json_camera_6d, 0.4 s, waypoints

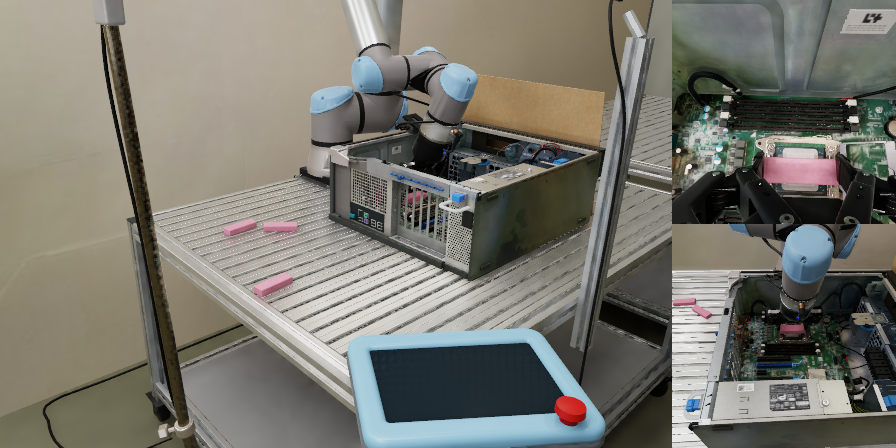R 178 -71 1406, -25 75 62, 76 -24 60, 73. Camera 525, 0 -92 -39
{"arm": {"position": [0.178, -0.071, 1.406], "rotation": [-0.595, -0.620, 0.512, 0.765, -0.242, 0.597], "gripper": 0.073}}

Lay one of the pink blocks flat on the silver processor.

{"arm": {"position": [0.178, -0.070, 1.406], "rotation": [-0.595, -0.621, 0.511, 0.764, -0.240, 0.599], "gripper": 0.085}}
